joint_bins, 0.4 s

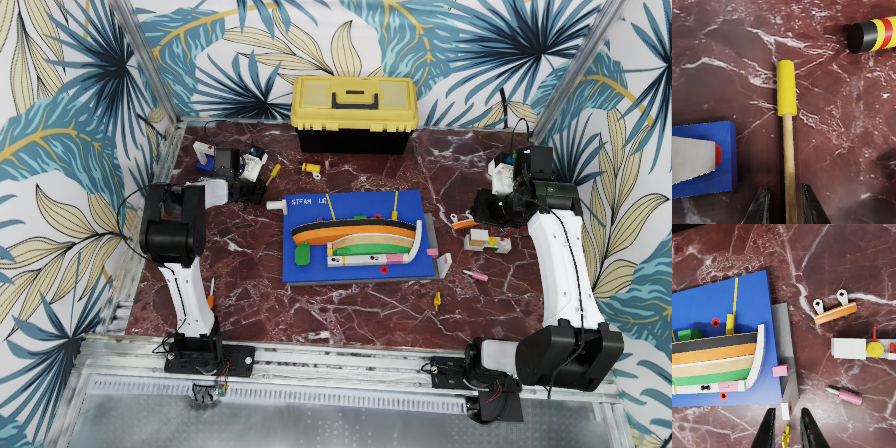R joints -3 73 76 -65 -13 5, 300 -279 225, 44 21 -88, -2 -97 -25, 15. L joints 0 114 65 -4 17 16, 476 255 22, 57 -29 -77, -39 -92 6, 21. Camera -179 10 979, 50 2 -87, 5 -100 1

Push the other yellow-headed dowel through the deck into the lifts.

128 128 128 128 128 128 38 128 131 127 133 128 128 57
